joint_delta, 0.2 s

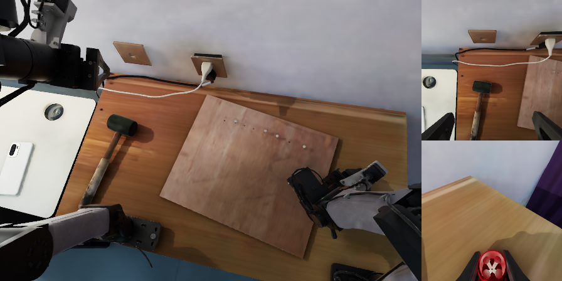R joints 45 106 28 -6 68 84, 254 -271 17, 67 -64 -38, -69 -73 2, 27. L joints 12 77 100 -84 7 10, 279 354 324, 49 0 -87, 1 -100 0, 92. Camera 46 12 738, 31 16 -94, 21 -97 -10

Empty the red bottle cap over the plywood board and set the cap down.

R500500500500500500494
